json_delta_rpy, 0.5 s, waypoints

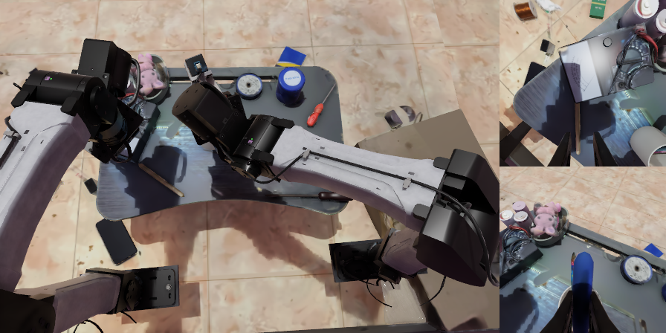R 349 66 413, 73 24 -64, 31 -95 0, 16. L 296 248 399, 17 22 -96, 75 -66 -2, 23. Camera 64 30 966, 25 -6 -97, -12 -99 3

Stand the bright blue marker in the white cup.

{"right": {"position": {"x": 51.0, "y": -1.3, "z": -20.8}, "rotation": {"roll": -0.5, "pitch": 0.7, "yaw": 0.2}, "grip": 0.00}, "left": {"position": {"x": 0.0, "y": -0.2, "z": 0.0}, "rotation": {"roll": 0.3, "pitch": -0.2, "yaw": -0.5}, "grip": 0.25}}
